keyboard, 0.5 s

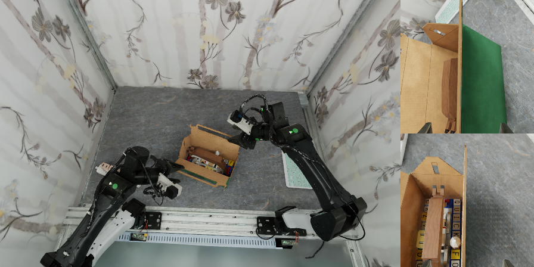R 127 699 404, -70 63 32, 38 -5 92, 56. L -80 752 262, 81 54 23, -29 71 -64, 55. Camera 974, 0 86 50, 100 0 0

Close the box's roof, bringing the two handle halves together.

R> r1 x1 L> a1 r1
